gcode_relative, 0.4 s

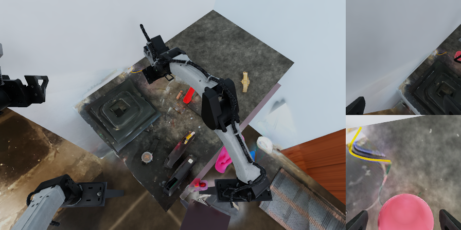R 517 32 30, 40 28 -88, 56 -83 -1, 86. L 279 356 311, 84 0 -54, -1 -100 -1, 94. Camera 1 -2 704, 41 -6 -91, -3 -100 6

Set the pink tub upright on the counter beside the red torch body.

T1 G91 G1 X0.3 Y0.2 Z-3.1 A-0.1 B0.1 C-0.1 S50.1
